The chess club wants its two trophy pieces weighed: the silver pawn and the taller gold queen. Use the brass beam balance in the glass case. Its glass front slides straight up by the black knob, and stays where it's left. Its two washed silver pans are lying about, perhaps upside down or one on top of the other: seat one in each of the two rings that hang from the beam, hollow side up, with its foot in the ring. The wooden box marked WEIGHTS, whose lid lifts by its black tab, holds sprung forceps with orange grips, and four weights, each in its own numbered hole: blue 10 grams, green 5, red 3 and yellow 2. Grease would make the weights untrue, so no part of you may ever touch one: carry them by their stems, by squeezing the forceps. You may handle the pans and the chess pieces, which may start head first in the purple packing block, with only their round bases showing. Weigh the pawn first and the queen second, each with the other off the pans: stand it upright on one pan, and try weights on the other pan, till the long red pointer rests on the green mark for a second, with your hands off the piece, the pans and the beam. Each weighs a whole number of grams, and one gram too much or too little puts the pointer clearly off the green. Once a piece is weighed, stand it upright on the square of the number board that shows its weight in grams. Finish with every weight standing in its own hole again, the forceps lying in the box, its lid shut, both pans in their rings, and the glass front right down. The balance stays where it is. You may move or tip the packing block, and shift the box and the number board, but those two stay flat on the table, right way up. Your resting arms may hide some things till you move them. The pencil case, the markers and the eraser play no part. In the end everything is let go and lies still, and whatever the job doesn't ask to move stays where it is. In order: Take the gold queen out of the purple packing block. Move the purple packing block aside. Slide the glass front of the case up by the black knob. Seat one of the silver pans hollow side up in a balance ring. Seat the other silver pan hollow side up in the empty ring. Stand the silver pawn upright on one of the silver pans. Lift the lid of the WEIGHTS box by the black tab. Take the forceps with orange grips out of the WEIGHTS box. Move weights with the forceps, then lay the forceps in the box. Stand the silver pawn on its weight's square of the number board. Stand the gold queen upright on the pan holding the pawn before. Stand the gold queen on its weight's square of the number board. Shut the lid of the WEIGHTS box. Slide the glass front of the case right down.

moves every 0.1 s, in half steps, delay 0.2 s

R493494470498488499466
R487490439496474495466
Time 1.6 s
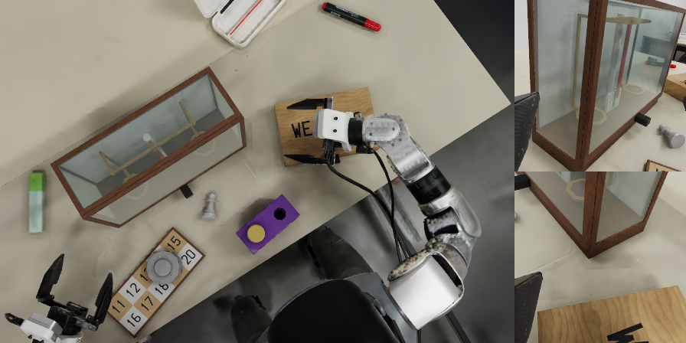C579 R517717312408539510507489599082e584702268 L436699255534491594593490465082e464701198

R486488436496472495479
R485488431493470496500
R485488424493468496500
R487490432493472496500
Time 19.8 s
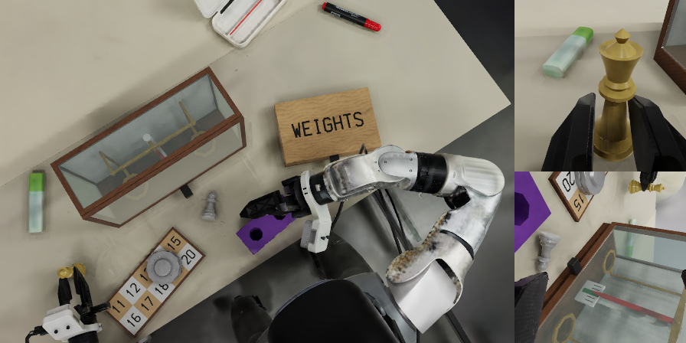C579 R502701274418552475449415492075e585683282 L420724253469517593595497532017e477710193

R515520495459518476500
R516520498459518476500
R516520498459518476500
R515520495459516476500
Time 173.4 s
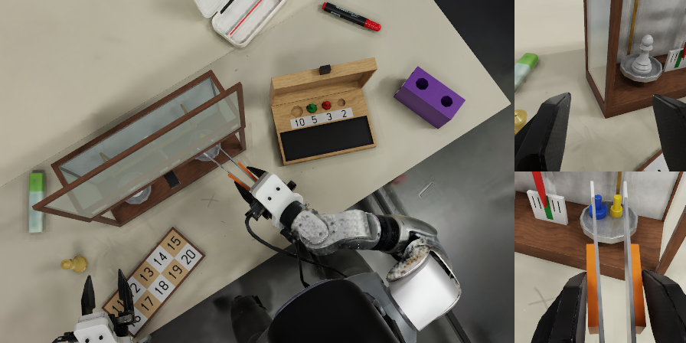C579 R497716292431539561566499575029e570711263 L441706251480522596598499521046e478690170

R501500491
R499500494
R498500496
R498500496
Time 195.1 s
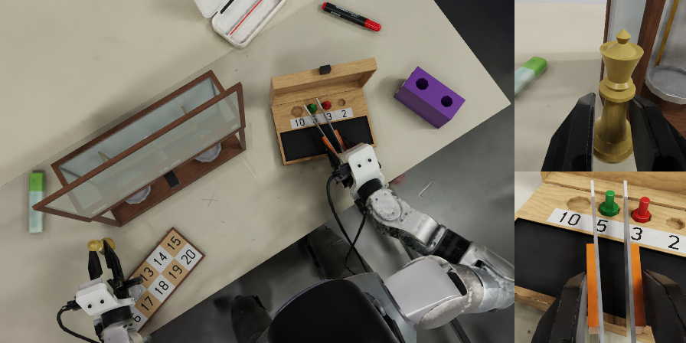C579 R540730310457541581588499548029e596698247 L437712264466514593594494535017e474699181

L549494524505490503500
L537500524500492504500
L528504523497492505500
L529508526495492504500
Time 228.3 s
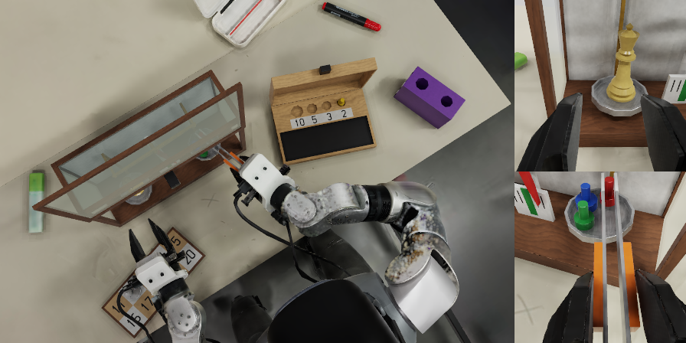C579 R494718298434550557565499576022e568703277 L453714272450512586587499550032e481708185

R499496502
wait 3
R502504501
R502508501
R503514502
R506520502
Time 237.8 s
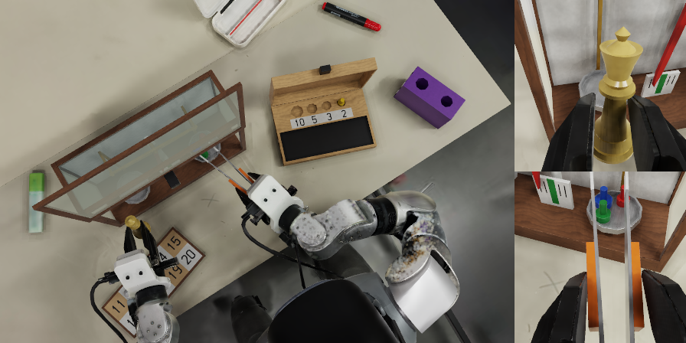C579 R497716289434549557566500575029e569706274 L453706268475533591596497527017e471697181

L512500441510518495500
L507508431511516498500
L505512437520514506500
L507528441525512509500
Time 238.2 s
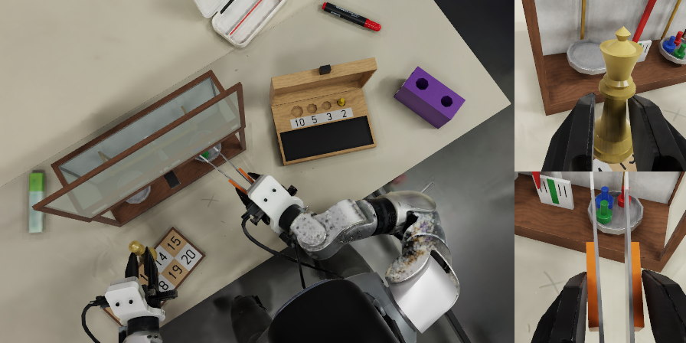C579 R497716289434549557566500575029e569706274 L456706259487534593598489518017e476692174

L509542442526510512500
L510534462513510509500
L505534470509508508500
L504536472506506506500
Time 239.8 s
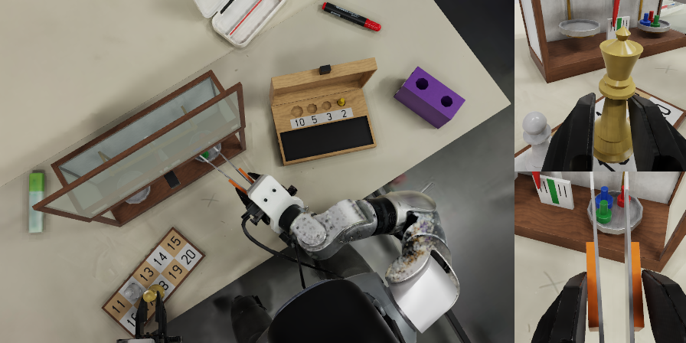C579 R497716289434549557566500575029e569706274 L458720243497509600600500503017e495703172

L502506494
L502504494
L500502496
hold
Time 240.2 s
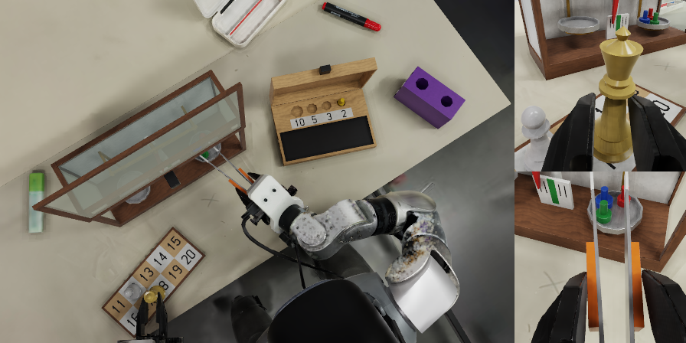C579 R497716289434549557566500575029e569706274 L458721242497510599600500503017e496703172

hold
hold
hold
R490510505 L500512507
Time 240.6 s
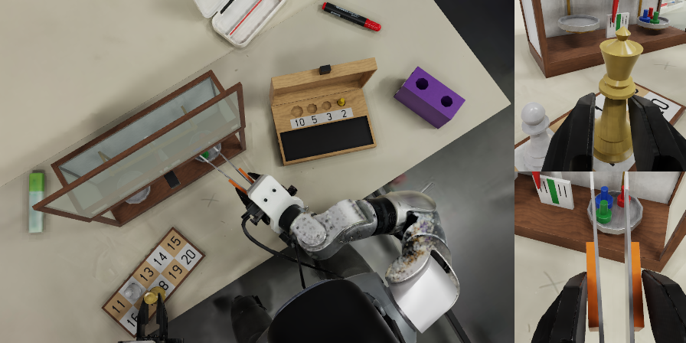C579 R497716289434549557566500575029e569706274 L458721242497510599600499503017e496703172

R483520508499500497500 L501522513501500498500
R478524512 L504528517
R483514508 L503522509
R492512505 L503516507
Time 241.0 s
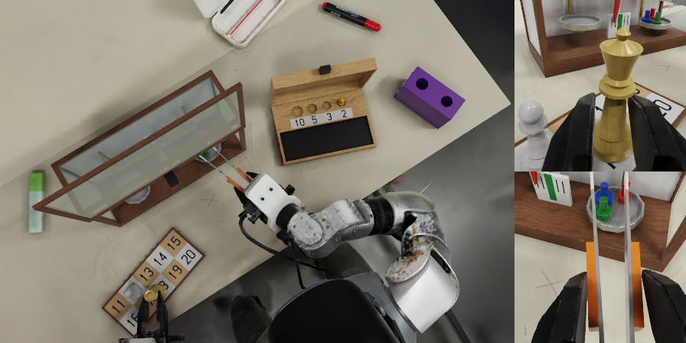C579 R496718290435550557566499575029e568706273 L458722243496509600600498504017e496704174

R496512502 L502512504
R497516501 L503512507
R499518502 L504512505498502499500
R499512502 L502510504
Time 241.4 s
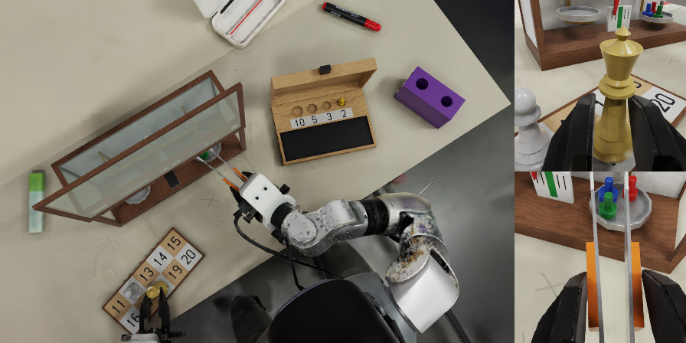C579 R494721291435550557566499575029e567707273 L459725244496509600600498504017e496706175

R499504502 L502512504
L501514503
L503512502
L502508501
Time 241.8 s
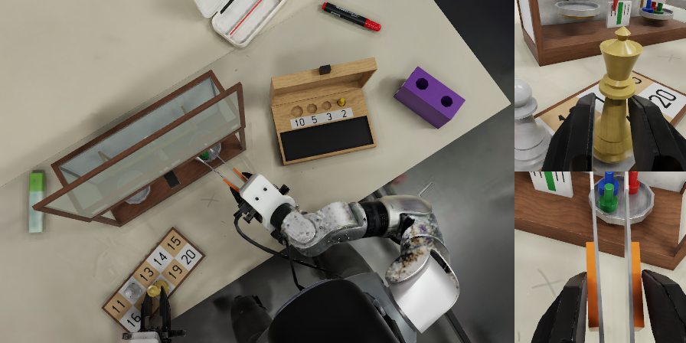C579 R494722291435550557566499575029e568707272 L459727244497509600600497504017e495706176

L502506501499500502516
L502504501497500501516
L503502502499502502512
L503500502
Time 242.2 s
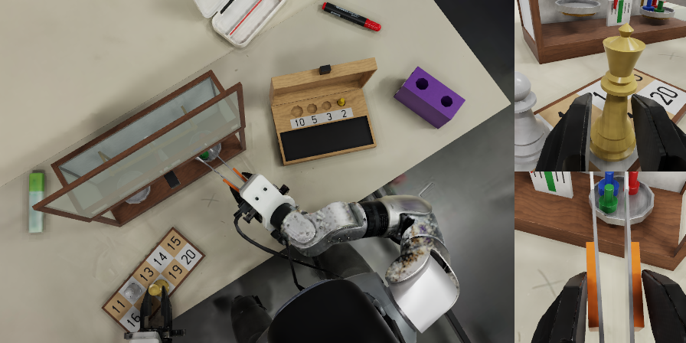C579 R494722291435550558566499575029e568707272 L459728244496509600600497504031e495707177

hold
hold
hold
hold
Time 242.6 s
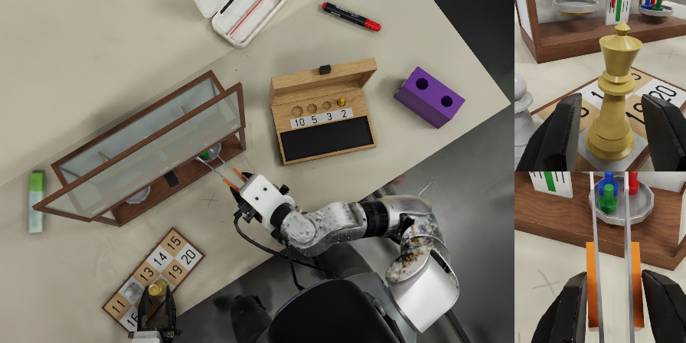C579 R494722291435550558566499575029e568707272 L459728245497509600600498503033e496707176

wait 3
R500510500 L500490481
R501518498 L500480460
R501516498 L497466446
R500506500 L496458447
L491450454504504500500
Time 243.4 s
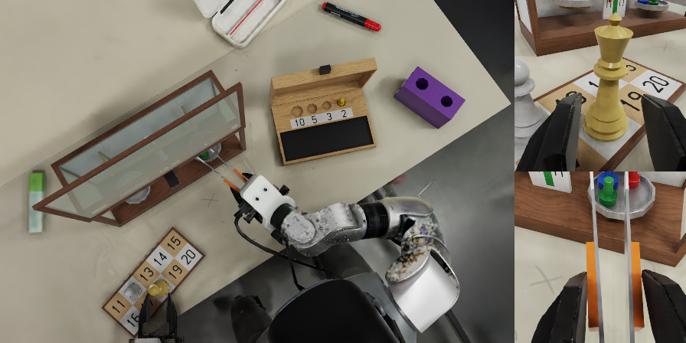C579 R495724291435550558566499575029e568707272 L460727240498511599600497502033e496705174

L488444459504510500500
L488458474503508499500
L491476487
R498500499498500499471 L496490495
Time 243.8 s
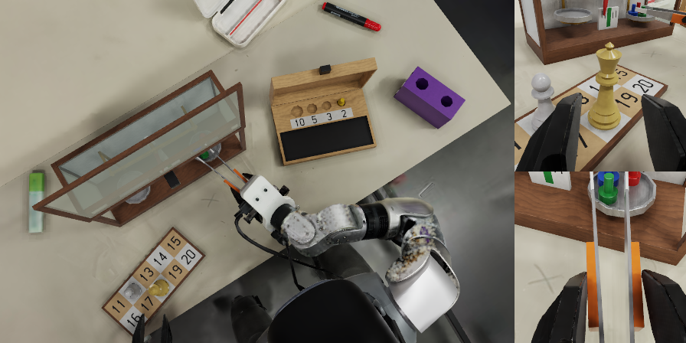C579 R495725291435550558566499575029e569708271 L459720232502510599600498498033e496700170

R498500499498500499471 L495494497
R498500499498500499479 L495496497
R498498499498498499479 L495496497
R500500500500498500479 L497498498
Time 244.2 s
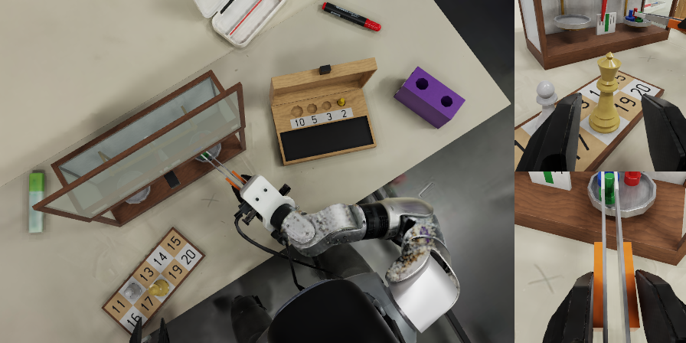C579 R494725291435550557566499575022e569708271 L459718232503510599600497497033e495698169

R498490499
R500480500
R503460499
R504444500
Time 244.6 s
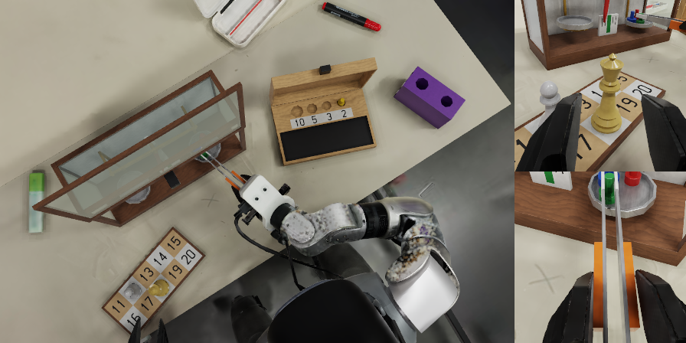C579 R494724290435551557565498576022e568707272 L458718231503510600600497498033e496698169

R532454502496486502490
R562470504493474500490
R562482507493474500490
R553478499492472505490
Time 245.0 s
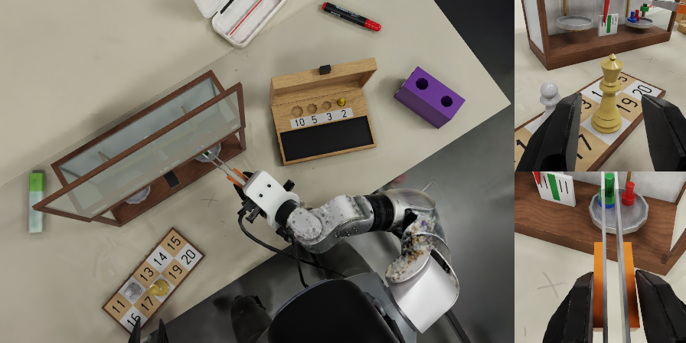C579 R501718292433552553561498579022e573702274 L458718231503509600600497498033e496698169

R557480504493472507490
R565482511496474507490
R560476515498476511490
R561474520500480514490
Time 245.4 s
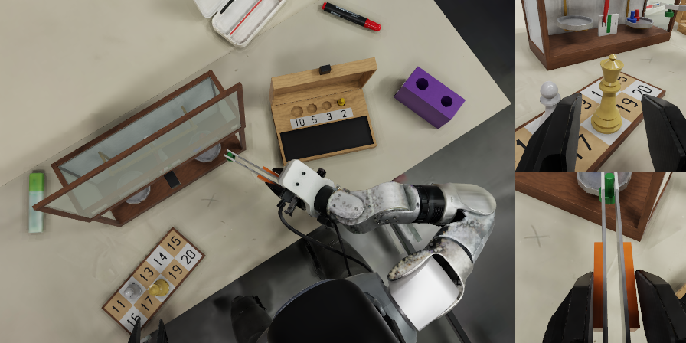C579 R513718291426557537547504588022e590691272 L458718231503509600600497498033e496698169

R566476526502484511490
R566476538508498517490
R567482543511510519490
R552490545514528519490
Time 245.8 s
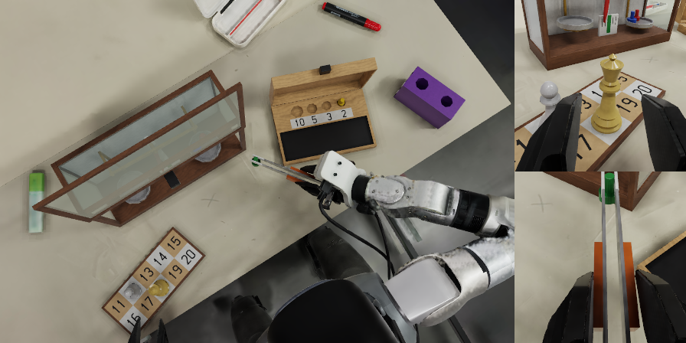C579 R524718292421555528539510591022e601681264 L458718231503509600600497498033e496698169

R533496541515536514490
R517502532512542510490
R514514523507542507490
R513516520505544503490
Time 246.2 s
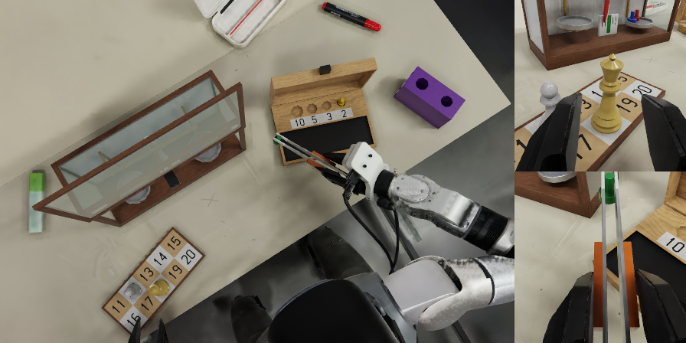C579 R532717299422545544553510584022e604682254 L458718231503509600600497498033e496698169

R515516524504544500490
R522516526500544493490
R527520529497542486490
R528520527493534481490
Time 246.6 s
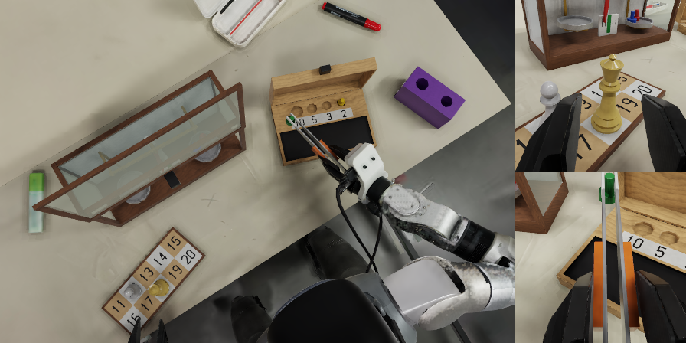C579 R534719304436541565574509567022e602689250 L458718231503509600600497498033e496698169

R528520523491526480490e495500530
R527518517491518480490e498492529
R518512509494510487490
R512518503495506492490
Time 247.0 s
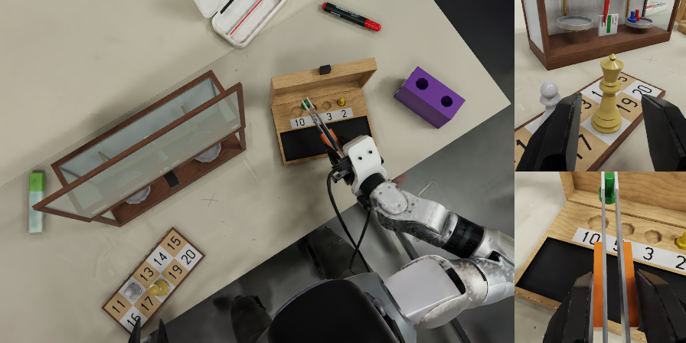C579 R538721309454548575586502551022e600692253 L458718231503509600600497498033e496698169

R507520500
R506522502
R505518503
R505516503501502498490
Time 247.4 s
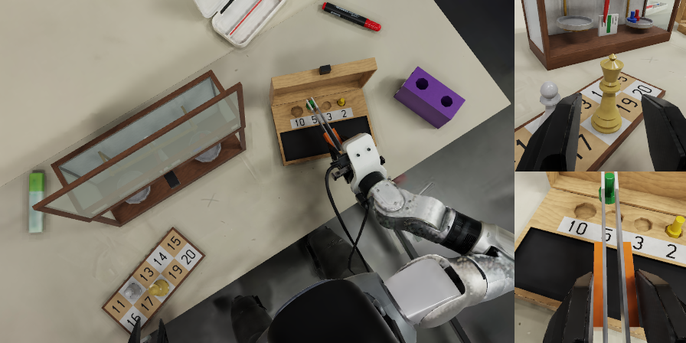C579 R540724310459552575588500548022e599692255 L458718231503509600600497498033e496698169

R503514502
R503510502
R503504502
hold
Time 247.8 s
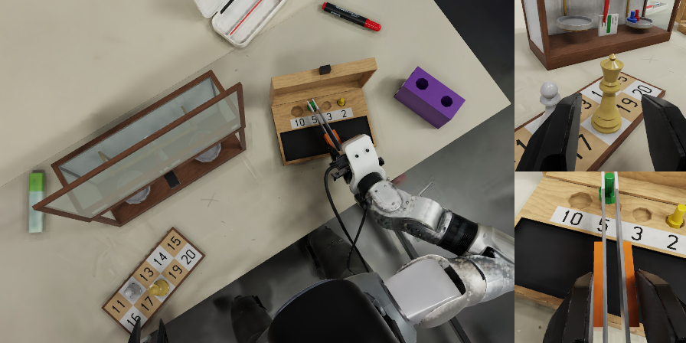C579 R540727310460552575588500547022e599693254 L458718231503509600600497498033e496698169

hold
hold
R502504501
R502510501
R502510501
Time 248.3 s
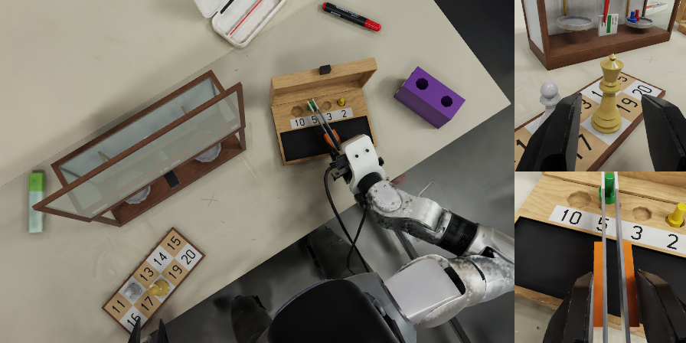C579 R540727310460552575588499547022e598694254 L458718231503509600600497498033e496698169

R502504501
R500506500
R500510500
R500510500
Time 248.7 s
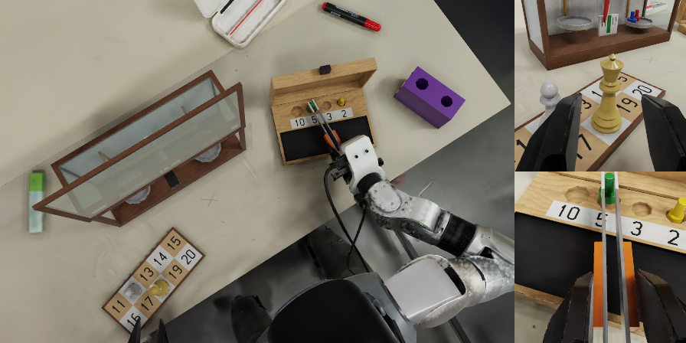C579 R540729310460552575588499547022e598694254 L458718231503509600600497498033e496698169

hold
hold
hold
hold
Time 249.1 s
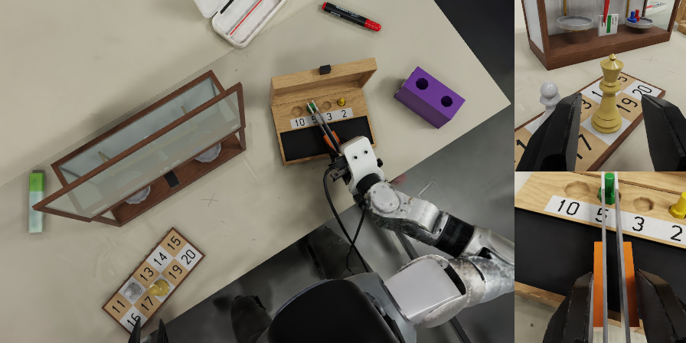C579 R540730310460552575588499547022e598695253 L458718231503509600600497498033e496698169

R500500500
R502502501
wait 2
R501502498500500500514
R501500498500500500506
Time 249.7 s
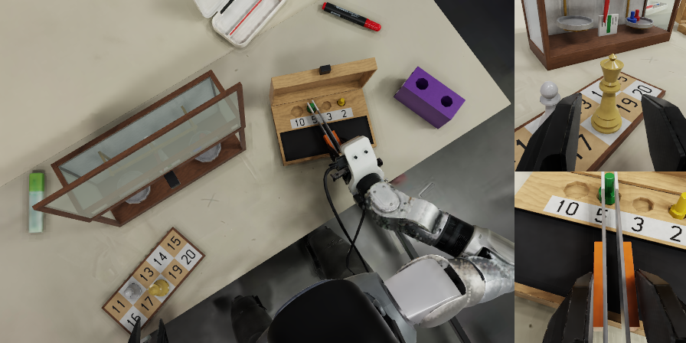C579 R541730310460552576588499547022e598695253 L458718231503509600600497498033e496698169

hold
hold
hold
hold
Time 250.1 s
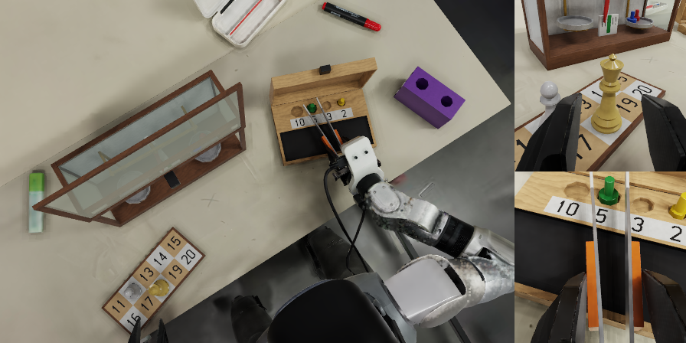C579 R541730310460552576588499547029e598695253 L458718231503509600600497498033e496698169

hold
R499480497
R498458496499498502500
R496458481498484506500
R496472466496474509500
R484484451497464515500
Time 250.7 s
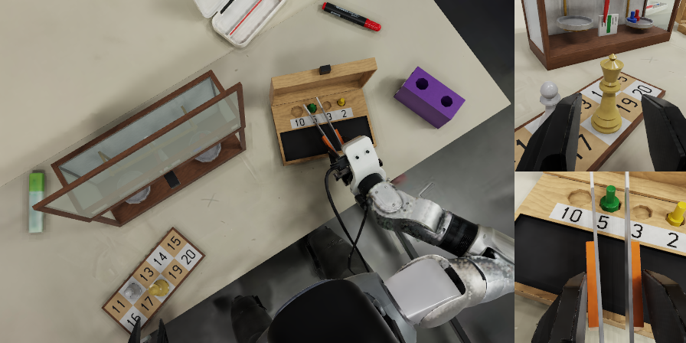C579 R540726309457552574587500550029e600692253 L458718231503509600600497498033e496698169

R469482449501460520500
R450482449506460520500
R439488447506464520500
R447496454503472514500
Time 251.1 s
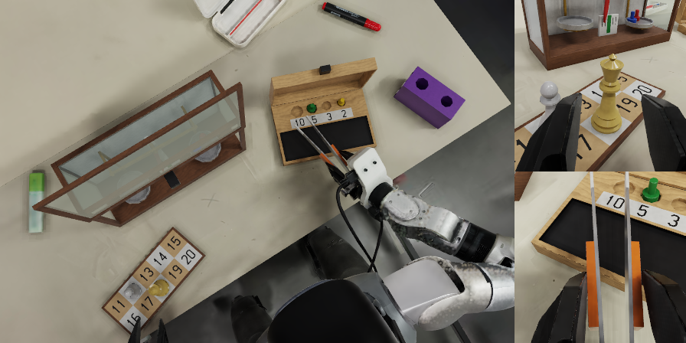C579 R537724300438549562574508567029e603687249 L458718231503509600600497498033e496698169

R440496457502478511500
R433496459503480509500
R427498458502482511500
R425502468501486503500
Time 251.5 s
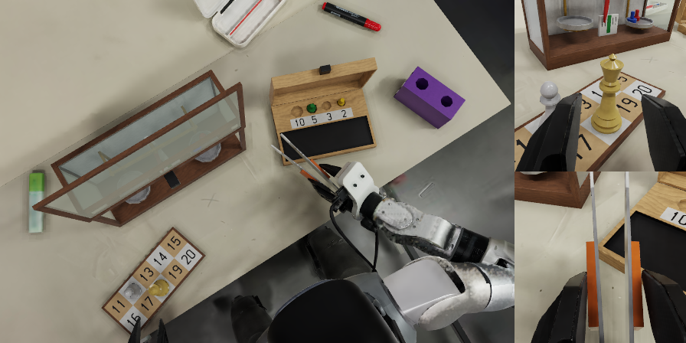C579 R526722293426541553562511578029e600691250 L458718231503509600600497498033e496698169

R420498480499490497500
R423498486500494493500
R429500495494500487500
R431498508495504482500
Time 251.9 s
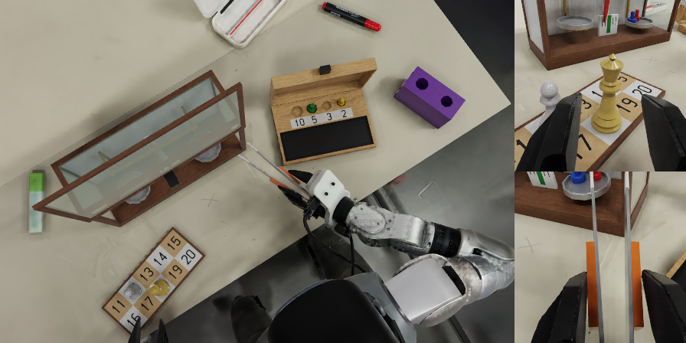C579 R514721291422538550557510582029e594699256 L458718231503509600600497498033e496698169

R434496514494506480500
R446504518494508477500
R459510519495508475500e421508549
R466508519497508479500e435500539
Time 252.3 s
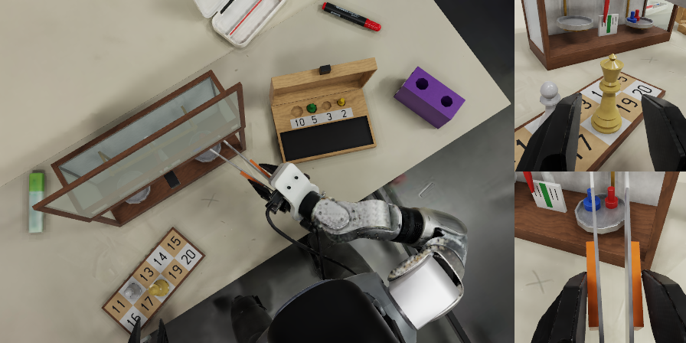C579 R500717294427544553561506579029e577707267 L458718231503509600600497498033e496698169

R473508516496506483500
R476506511496504488500
R484504506498502492500
R490508501
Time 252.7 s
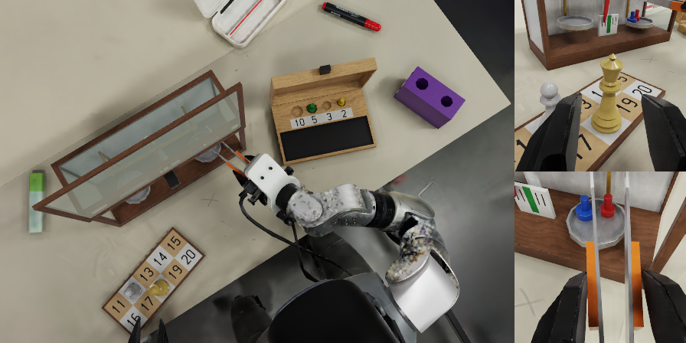C579 R496718298434551556565501576029e568707272 L458718231503509600600497498033e496698169

R493512500
R491514499
R493514500
R493514500
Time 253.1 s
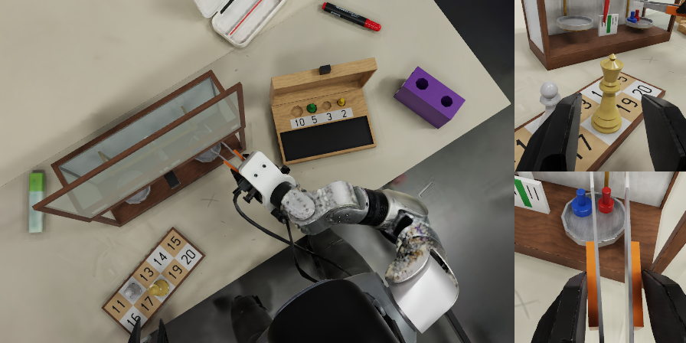C579 R495720298437553556566499575029e565707273 L458718231503509600600497498033e496698169

R493510500
R493504500
R494500498
R494498498
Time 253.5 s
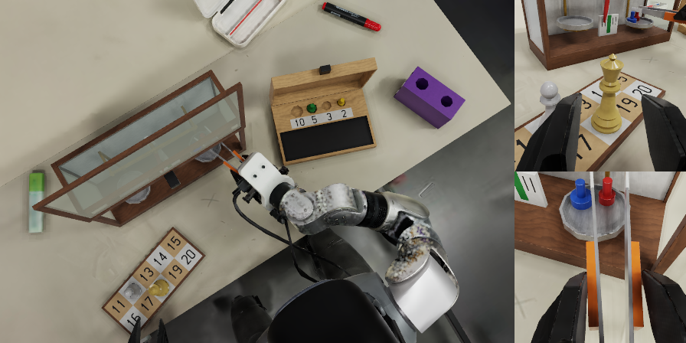C579 R494722299437553556566499575029e566708272 L458718231503509600600497498033e496698169

R494498498
R494498498
R494496498
R496496500
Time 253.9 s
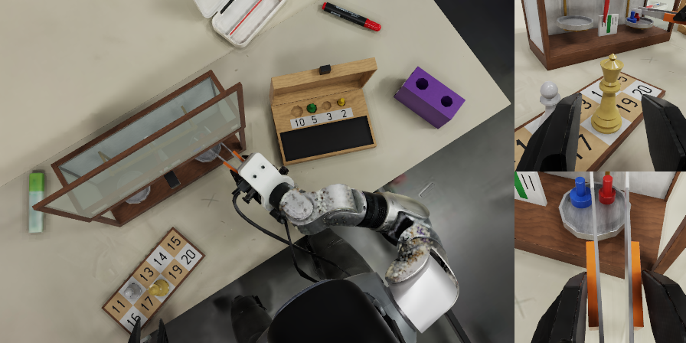C579 R494723299437554556566499575029e566708272 L458718231503509600600497498033e496698169

R497496501
hold
hold
hold
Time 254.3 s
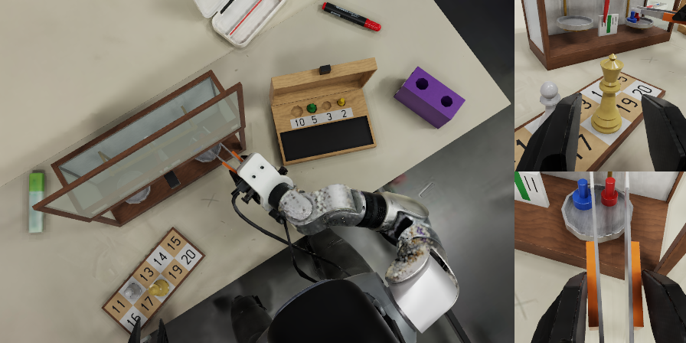C579 R494722298436553556565499576029e566708272 L458718231503509600600497498033e496698169

hold
R500508500
R500514500
R502514501
R504510500
R504506500
R504504500
